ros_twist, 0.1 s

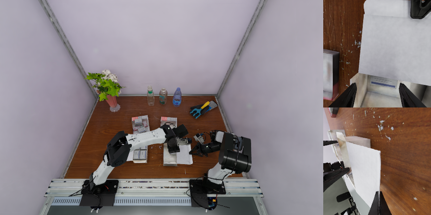R 186 -239 54, -1 77 -63, -2 -63 -77, 1. L 222 -132 76, 14 -22 -97, -99 -9 -12, 60. Camera -120 -47 889, 64 0 -77, 0 -100 0

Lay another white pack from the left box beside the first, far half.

right_twist: {linear: {x: 0.000, y: 0.000, z: 0.000}, angular: {x: 0.00, y: 0.00, z: 0.00}}
right_gripper: {position: 0.000}
left_twist: {linear: {x: 0.046, y: 0.052, z: 0.027}, angular: {x: 0.01, y: 0.10, z: 0.68}}
left_gripper: {position: 0.064}
